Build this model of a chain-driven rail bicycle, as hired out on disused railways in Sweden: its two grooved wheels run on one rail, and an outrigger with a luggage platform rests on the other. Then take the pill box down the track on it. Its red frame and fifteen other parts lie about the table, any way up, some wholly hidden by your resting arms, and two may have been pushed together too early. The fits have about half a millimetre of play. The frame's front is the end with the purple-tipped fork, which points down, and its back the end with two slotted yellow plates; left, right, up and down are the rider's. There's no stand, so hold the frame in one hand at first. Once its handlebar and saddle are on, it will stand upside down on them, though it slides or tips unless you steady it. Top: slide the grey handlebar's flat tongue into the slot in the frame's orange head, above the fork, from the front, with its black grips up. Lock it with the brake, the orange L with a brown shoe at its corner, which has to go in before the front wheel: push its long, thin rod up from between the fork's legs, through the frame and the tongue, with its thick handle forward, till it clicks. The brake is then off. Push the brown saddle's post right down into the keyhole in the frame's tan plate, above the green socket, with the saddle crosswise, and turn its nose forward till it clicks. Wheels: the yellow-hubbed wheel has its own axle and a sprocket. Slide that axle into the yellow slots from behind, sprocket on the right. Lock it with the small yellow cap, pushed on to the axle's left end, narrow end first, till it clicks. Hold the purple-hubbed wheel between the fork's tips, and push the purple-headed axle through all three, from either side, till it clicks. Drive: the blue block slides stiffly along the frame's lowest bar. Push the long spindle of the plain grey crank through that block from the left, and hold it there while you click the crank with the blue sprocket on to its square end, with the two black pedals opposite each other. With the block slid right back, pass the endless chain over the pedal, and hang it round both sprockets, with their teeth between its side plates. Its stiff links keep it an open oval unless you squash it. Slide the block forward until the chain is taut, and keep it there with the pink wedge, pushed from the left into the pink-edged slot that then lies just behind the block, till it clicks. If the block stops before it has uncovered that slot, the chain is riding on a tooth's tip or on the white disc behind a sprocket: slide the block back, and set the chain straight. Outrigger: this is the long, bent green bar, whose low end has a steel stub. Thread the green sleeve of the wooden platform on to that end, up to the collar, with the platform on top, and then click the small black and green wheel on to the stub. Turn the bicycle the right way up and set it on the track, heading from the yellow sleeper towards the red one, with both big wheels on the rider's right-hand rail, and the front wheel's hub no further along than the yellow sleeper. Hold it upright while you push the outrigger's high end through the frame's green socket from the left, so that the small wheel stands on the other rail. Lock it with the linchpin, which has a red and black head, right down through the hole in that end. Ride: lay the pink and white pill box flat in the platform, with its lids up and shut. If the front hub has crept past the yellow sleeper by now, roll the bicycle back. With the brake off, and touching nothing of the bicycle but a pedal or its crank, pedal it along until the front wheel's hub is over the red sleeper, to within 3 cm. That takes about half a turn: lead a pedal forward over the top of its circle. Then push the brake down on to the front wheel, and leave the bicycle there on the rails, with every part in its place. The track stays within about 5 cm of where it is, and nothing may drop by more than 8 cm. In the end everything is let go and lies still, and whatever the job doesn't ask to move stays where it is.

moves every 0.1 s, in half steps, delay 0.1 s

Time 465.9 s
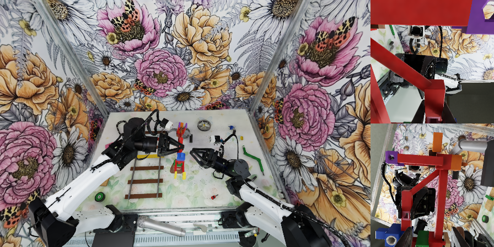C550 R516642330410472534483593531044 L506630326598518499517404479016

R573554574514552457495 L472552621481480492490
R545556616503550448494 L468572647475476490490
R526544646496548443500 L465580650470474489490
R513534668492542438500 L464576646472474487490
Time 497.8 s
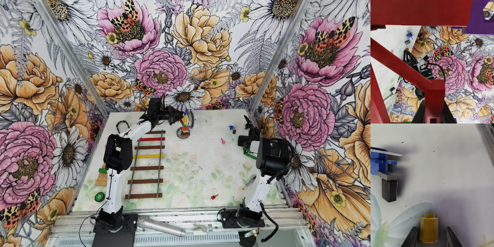C550 R605720396506572569599502489033 L507668404595522523511409539016

R502490514
R499492513
R501492510
R502492508
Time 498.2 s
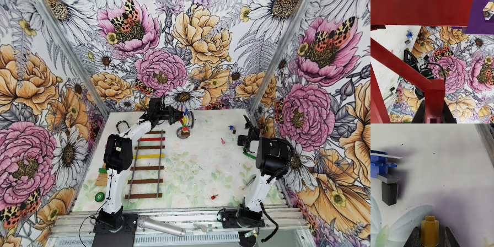C550 R605720397507572569599502488029 L507668404595522523511409539016

R503492505504500499470
R503494503502500499470
R501496502502500499482
R501496502502500499482
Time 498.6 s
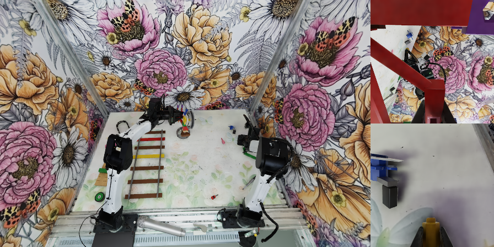C550 R605720398507571570599502488018 L507668404595522523511409539016

R501496502502500499482
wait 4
R501488498
R501478498
R495454497501496498490
R488432495505492497490
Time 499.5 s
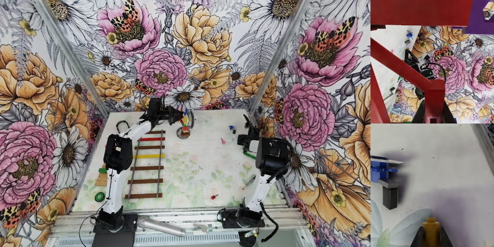C550 R605719398507571570599502488018 L507668404595522523511409539016

R461408494517478487490
R434396492530462480490
R402404482540444471490
R385414478545434466490
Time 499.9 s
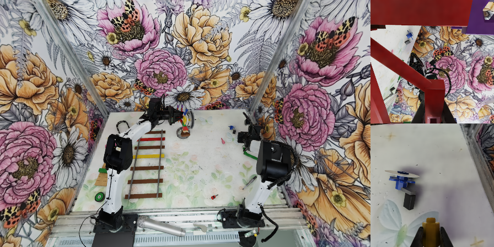C550 R600708398505564577600497496018 L507668404595522523511409539016

R380410482553428464490
R377396489560424462490
R376386491564424461490
R375382487568422460490
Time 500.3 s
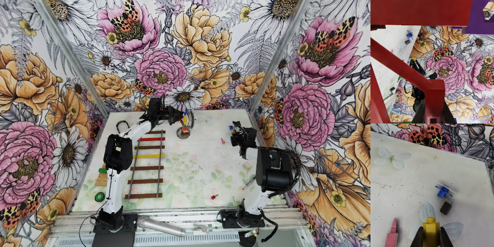C550 R583698394487548587594480526018 L507668404595522523511409539016

R371384482568422458490
R370388476566422458490
R370392470566422458490
R369396466564422459490
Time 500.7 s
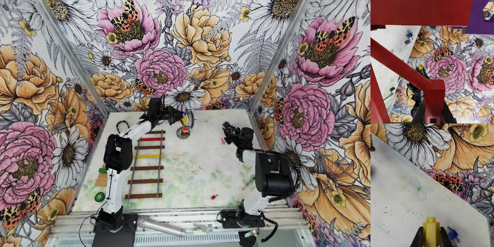C550 R565684394461527588575453547018 L507668404595522523511409539016

R371394465566422460490
R372388467566424460490
R380392467565428463490
R389406463559432464490
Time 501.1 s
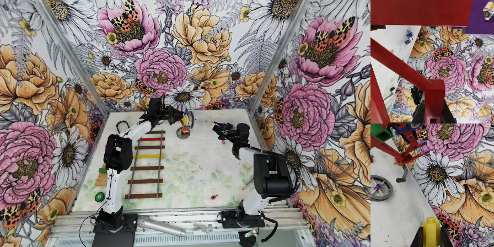C550 R546670392434513574545427552018 L507668404595522523511409539016

R410434463546442470490
R427456465535452474490
R451480469520464480490
R465496476511474485490
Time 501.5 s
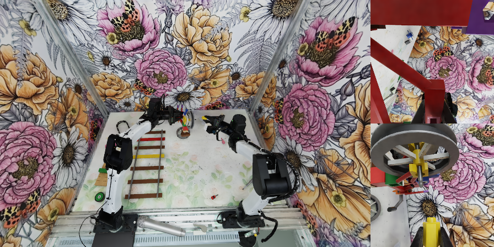C550 R532657389418505557521410539018 L507668404595522523511409539016

R481508482503482489490
R488512487498488494490
R491514488495492495490
R493514489495494497490
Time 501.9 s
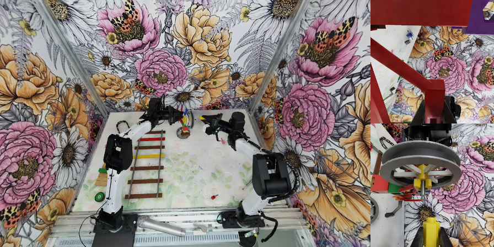C550 R529655388414506551514407535018 L507668404595522523511409539016

R494514491495494497490
R494510491495494497490
R494510493496496499490
R497506495
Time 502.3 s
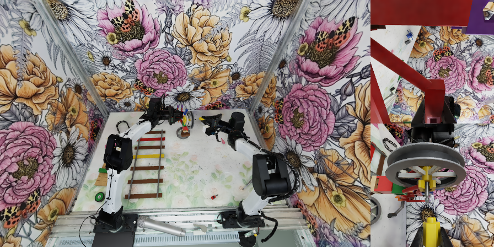C550 R529656387414508550513408536018 L507668404595522523511409539016

hold
hold
hold
hold
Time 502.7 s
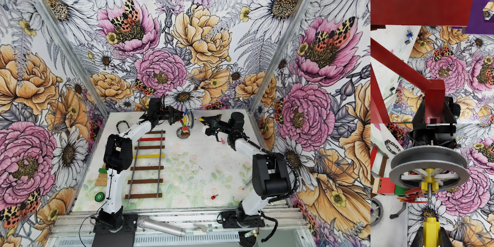C550 R528657387413508549512408537018 L507668404595522523511409539016

R498502499498498501490
R495500497
R490500494496496501490
R486500493496494501490
R486498493496494501490
R488496495496494501490
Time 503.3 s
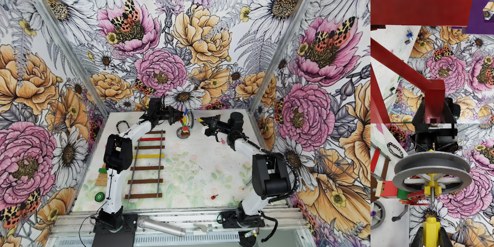C550 R527657386412509547511408539018 L507668404595522523511409539016

R494496500
R496496501
hold
hold
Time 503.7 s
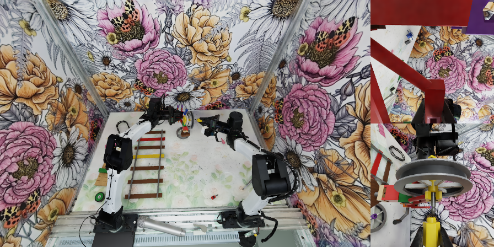C550 R526657385411509545511409540018 L507668404595522523511409539016

hold
hold
R501500504498502501490
hold
